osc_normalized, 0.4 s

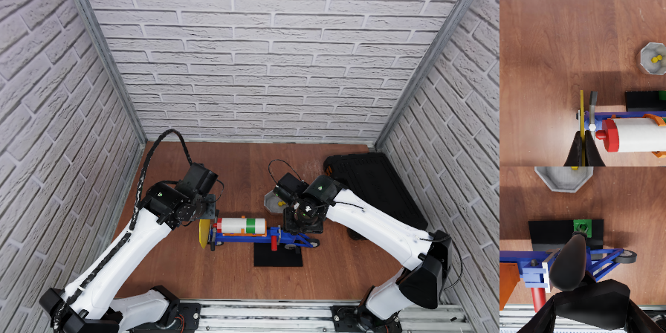R 218 -95 180, 16 -1 -99, -3 -100 1, 62. L 251 197 243, 51 -5 -86, -1 -100 5, 3. Camera -115 66 891, 63 -1 -78, 1 -100 2

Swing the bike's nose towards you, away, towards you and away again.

[0.000, 0.000, 0.000, 0.000, 0.000, 0.000, 0.55, -0.001, -0.003, -0.010, 0.000, 0.000, 0.000, 1.00]
